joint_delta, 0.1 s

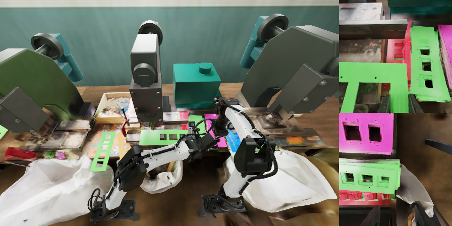R joints -2 101 91 -81 0 88, 317 -288 200, -1 0 -100, -100 -1 1, 43. L joints -67 121 103 -44 -47 -54, 308 -127 202, 79 0 -61, -1 -100 -1, 22. Camera -88 8 873, 66 -4 -75, -5 -100 0

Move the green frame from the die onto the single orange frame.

R500500500500500500501 L458439461464480432478
